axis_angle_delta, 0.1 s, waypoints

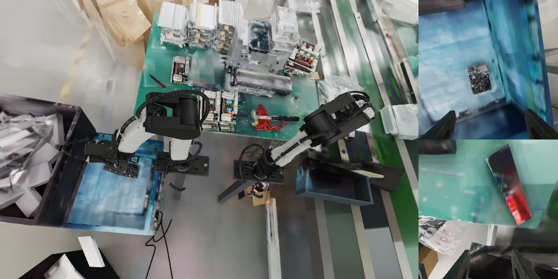R 160 -396 65, 6 2 -100, 11 -99 -2, 46. L 7 399 -22, 23 24 -94, 95 -26 16, 80. Camera -263 169 875, 40 -12 -91, 6 -99 16

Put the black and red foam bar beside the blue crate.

right position: 4.0 -1.3 -0.1; rotation: 0.10 -0.22 0.97 17.7; gripper: 4.6
left position: 0.0 0.0 0.0; rotation: 0.58 -0.76 -0.30 0.1
